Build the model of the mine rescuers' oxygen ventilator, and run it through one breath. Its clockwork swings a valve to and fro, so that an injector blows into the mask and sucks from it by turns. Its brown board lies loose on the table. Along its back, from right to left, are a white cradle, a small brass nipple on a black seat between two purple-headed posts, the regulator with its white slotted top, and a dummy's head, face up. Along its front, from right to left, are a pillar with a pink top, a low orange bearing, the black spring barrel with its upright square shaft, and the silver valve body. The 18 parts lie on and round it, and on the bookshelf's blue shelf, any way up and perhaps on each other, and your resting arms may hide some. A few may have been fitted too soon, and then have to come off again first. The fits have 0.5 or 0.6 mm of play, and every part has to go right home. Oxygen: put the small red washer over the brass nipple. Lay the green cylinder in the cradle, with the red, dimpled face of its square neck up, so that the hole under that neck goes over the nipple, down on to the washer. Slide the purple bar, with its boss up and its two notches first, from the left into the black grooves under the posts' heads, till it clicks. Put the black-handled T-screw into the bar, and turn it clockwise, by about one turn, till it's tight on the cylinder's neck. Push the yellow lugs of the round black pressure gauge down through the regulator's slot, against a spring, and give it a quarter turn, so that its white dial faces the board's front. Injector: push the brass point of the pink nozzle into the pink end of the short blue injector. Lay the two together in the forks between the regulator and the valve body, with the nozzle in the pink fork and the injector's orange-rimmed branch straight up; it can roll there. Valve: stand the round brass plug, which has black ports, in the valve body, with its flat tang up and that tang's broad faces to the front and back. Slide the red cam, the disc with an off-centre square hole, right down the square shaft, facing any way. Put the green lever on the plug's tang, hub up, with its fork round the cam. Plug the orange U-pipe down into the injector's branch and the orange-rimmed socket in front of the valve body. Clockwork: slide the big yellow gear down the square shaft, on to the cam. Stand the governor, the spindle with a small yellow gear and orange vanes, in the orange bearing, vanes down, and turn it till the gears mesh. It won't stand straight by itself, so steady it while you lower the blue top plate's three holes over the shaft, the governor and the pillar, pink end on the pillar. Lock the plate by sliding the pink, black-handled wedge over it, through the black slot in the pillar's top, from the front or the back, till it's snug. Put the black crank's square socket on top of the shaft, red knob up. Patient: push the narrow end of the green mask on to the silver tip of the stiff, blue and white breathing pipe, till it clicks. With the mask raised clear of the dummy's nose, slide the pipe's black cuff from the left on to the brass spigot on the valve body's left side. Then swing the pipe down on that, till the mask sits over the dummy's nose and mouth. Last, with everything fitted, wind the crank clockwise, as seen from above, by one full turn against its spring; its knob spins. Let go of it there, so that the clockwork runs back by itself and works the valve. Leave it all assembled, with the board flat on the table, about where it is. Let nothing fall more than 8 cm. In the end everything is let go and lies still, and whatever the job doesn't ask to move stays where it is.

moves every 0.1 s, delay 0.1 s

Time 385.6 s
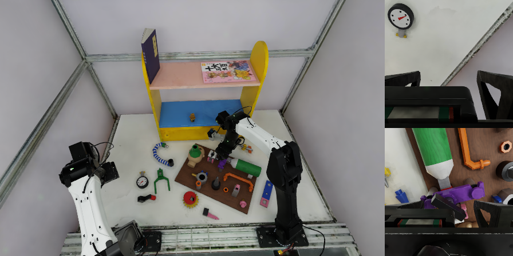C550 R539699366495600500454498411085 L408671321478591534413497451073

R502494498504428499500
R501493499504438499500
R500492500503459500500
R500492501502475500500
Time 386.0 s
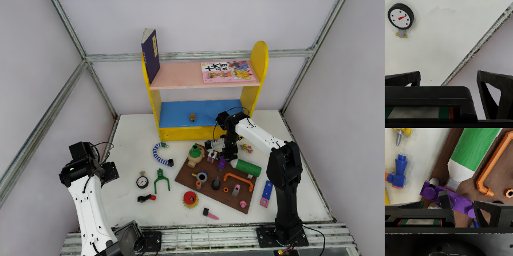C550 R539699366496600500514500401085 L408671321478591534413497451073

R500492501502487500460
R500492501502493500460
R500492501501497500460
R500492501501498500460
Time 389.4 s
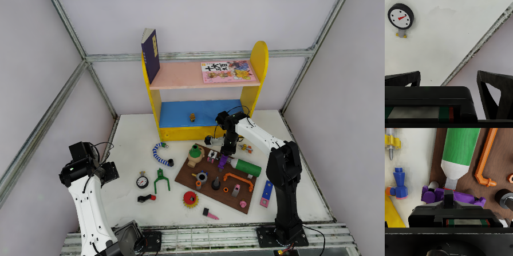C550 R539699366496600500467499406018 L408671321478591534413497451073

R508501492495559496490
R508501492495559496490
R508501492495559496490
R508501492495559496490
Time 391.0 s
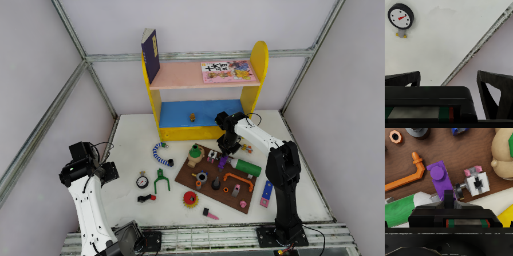C550 R539700366497600500439498579018 L408671321478591534413497451073

R509501492495546497490
R509501492495532497490
R500500500500500500490
R500500500500500500490
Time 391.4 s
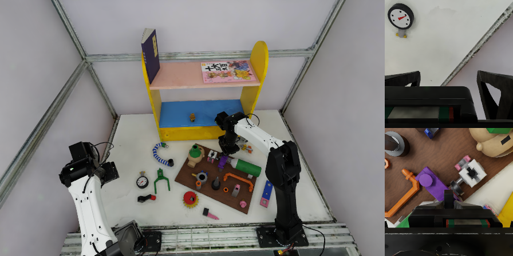C550 R539700366497600500462499592018 L408671321478591534413497451073

hold
hold
hold
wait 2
R501499500500501500515
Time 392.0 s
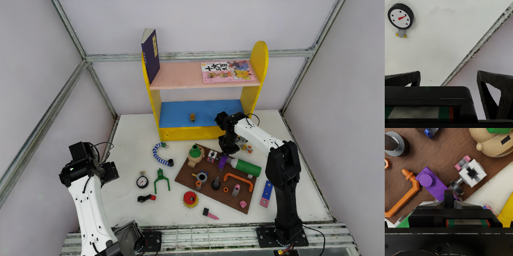C550 R539700366497600500461499592018 L408671321478591534413497451073

R501500500500501500515
R500500500500500500512
R500499501
R500493501
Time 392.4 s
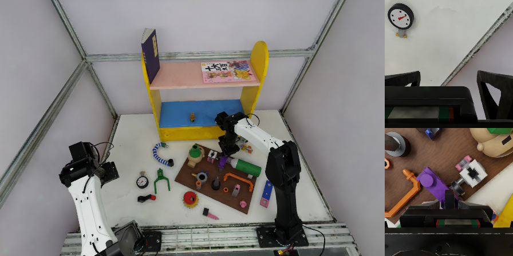C550 R539700366497600499461499592031 L408671321478591534413497451073

R501488501
R501476501
R503467499
R505467500500493500514
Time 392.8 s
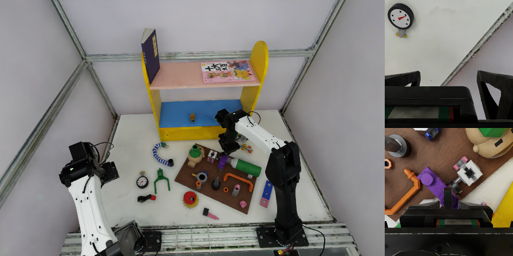C550 R538692367495600502461496592031 L408671321478591534413497451073

R509475498499486499514
R513489499500471498507
R515496503502460499500
R515500507505452500500
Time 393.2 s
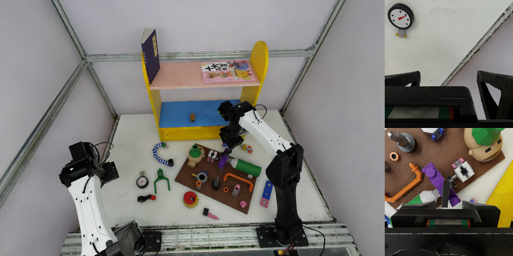C550 R540684368494600503444494582045 L408671321478591534413497451073

R514500509507447500500
R512500510510445501500
R510496512513443502500
R510495514516443502500
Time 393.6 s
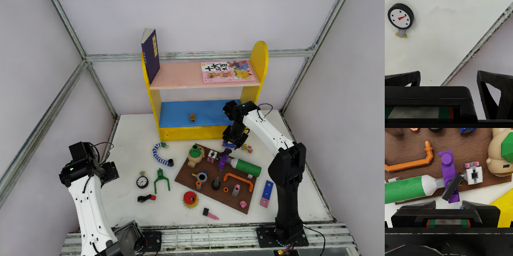C550 R545686369492600502411492546045 L408671321478591534413497451073

R509496517517443502500
R509499518518443501500
R508501519519443500500
R508503520519444499500
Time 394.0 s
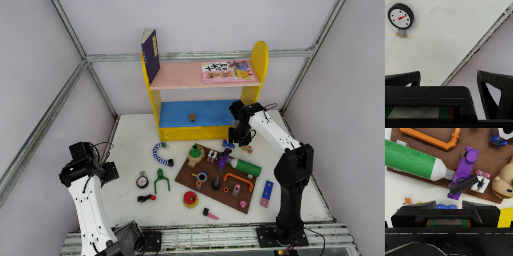C550 R549688372489599507401489494045 L408671321478591534413497451073

R507502521520444499500
R507502522521444498500
R508504522522444497500
R508505523523444496500
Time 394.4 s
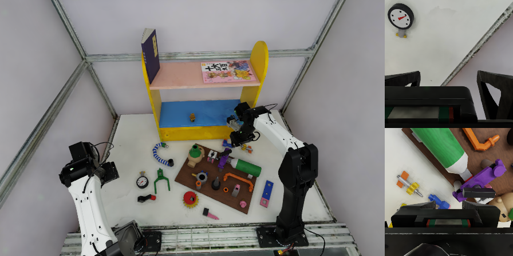C550 R553692375486598513417495444045 L408671321478591534413497451073

R508507525524444495500
R509516530524447494500
R511524535524449494500
R505534536519464496500
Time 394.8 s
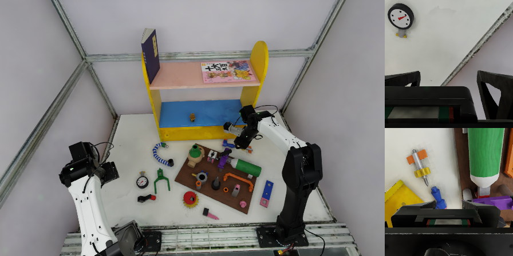C550 R558698380483597520454510412045 L408671321478591534413497451073

R498543537514477499500
R491541530509487501500
R490537522506493502500
R492520514506496502500
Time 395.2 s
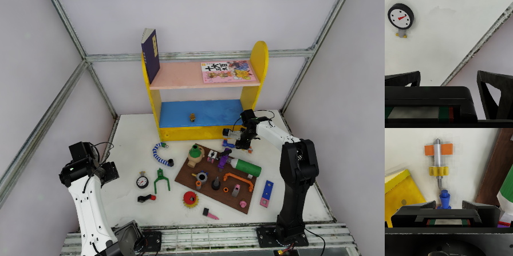C550 R558710387482595524471518406045 L408671321478591534413497451073

R493507511506497503500
R494504508504498503500
R495504505503498502500
R495505504502498502500
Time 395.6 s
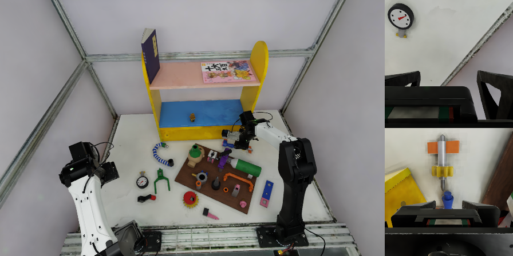C550 R558711389481595527471521406045 L408671321478591534413497451073

R495505503502498502500
R496505503502499502500
R496505503502499502500
R496505503502499502500
R496505503501499502500
R496505502
R496505502
R496505502
R496505502
R496505502
R496505502
R497506501
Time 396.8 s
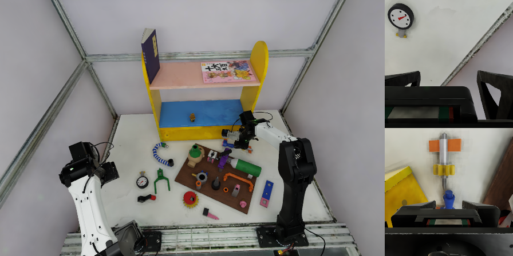C550 R557711390480594528472522407045 L408671321478591534413497451073

R498505500
R499503500
hold
hold
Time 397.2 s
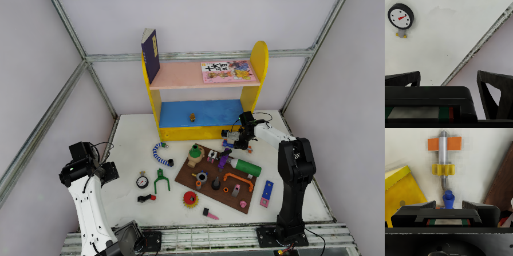C550 R557712390479594528472521407045 L408671321478591534413497451073

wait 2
R499503500
R498506501501499500500
R497508503
R497509503
R496508505501499501500
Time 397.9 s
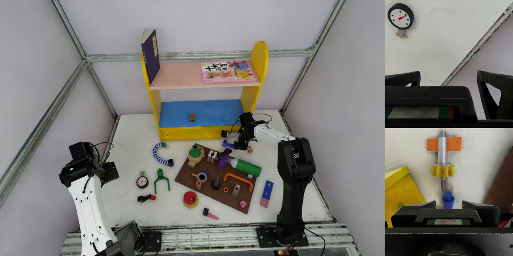C550 R557714391479594528472522406045 L408671321478591534413497451073

R495507504
R495507504
R495507503
R496508503
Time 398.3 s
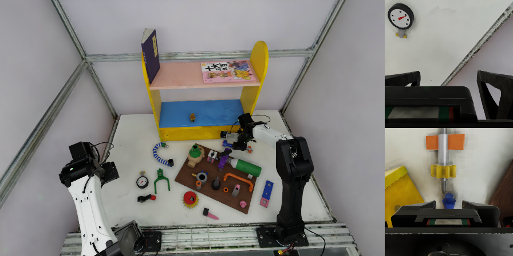C550 R556717392479593528472522406045 L408671321478591534413497451073

R496508503
R496509503
R497506502
R497503501
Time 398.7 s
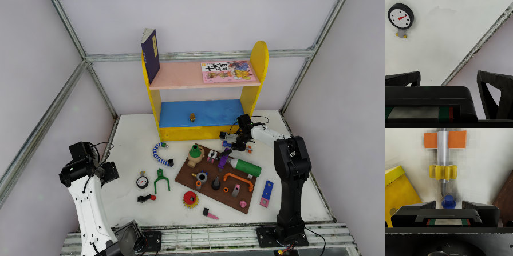C550 R555719392478594528473522406045 L408671321478591534413497451073

R498500501
hold
hold
hold
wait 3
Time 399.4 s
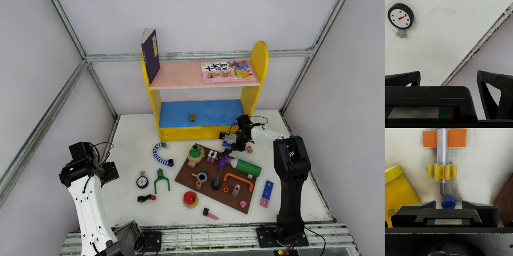C550 R555720392478593528473522406045 L408671321478591534413497451073

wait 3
R500500502
R500501503
R500500503500500500468
R500499503501500500468
R500496504501500500483
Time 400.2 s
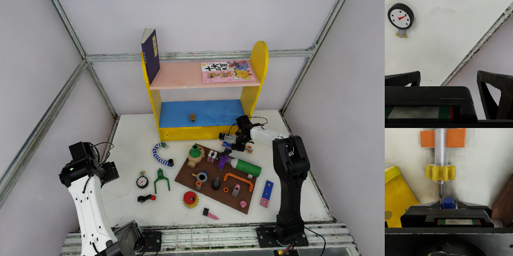C550 R555721392478594528473521406025 L408671321478591534413497451073

R500496503501501500489
R501496503501501500489
R501496502501501500489
R501496502
R501496501
R501490501
R501484501
R501471501
R501458501
R501460502
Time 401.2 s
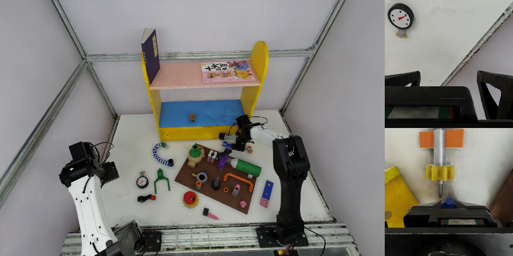C550 R555719392479594526473520406025 L408671321478591534413497451073

R502467501
R502475499
R502479500
R501479502
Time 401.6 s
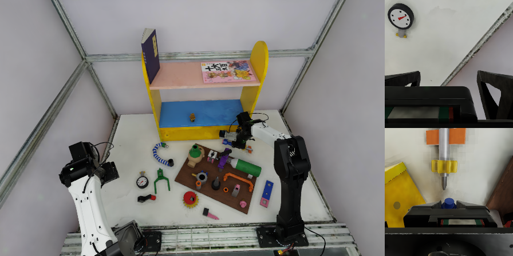C550 R555716392479595525473519406025 L408671321478591534413497451073

R501478503504501500490
R501478504504501500490
R501478504504501500490
R501478504504501500490
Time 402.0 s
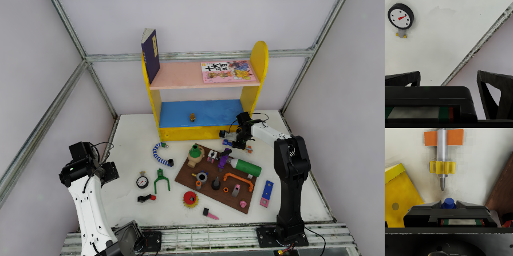C550 R555716391479595525473518406025 L408671321478591534413497451073

R501479504504500500490
R501479504504500500490
R501479504504500500490
R501479504504500500490
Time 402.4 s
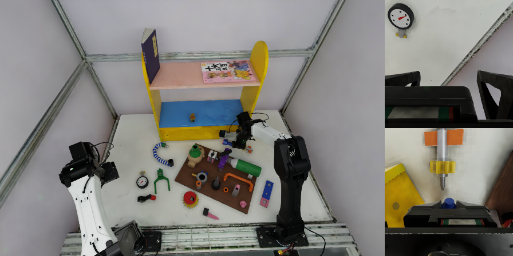C550 R555715391479595524473518406025 L408671321478591534413497451073

R501479504504500500490
R501480504504500500490
R501480504505500500490
R501480504504500500490
R501480504504500500490
R501480504505500500490
R501480505505500500490
R501480504505500500490
R501480505505500500490
R501480504505500500490
R501480505505500500490
R501480504505500500490
R500468503505499501490 L510489502500498494481
